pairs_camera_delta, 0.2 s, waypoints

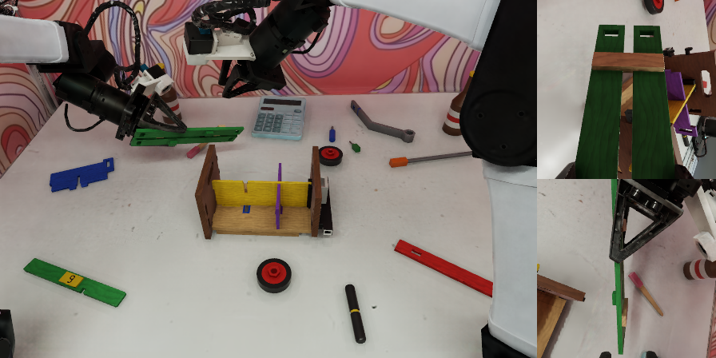R -65 -148 563, -64 40 66, -26 -92 29, 19. L -174 -82 644, 85 41 34, 49 -35 -80, 56. Camera 495, -3 -74 -68

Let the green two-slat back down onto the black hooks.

R: position x=+4 y=+1 z=+9 rotation rx=-0.8 ry=+1.5 rz=+0.6 | L: position x=+0 y=-8 z=-13 rotation rx=-0.8 ry=+1.8 rz=-2.1 grip=-40
